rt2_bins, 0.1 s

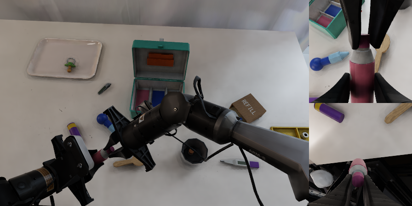R 174 118 170, -15 67 -72, -65 -62 -44, 14. L 155 163 138, 53 -46 -72, -80 -54 -25, 29. Camera 6 10 693, 50 2 -87, 5 -100 1

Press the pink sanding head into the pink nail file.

0 128 128 128 128 128 128 255 128 128 128 128 128 128 255
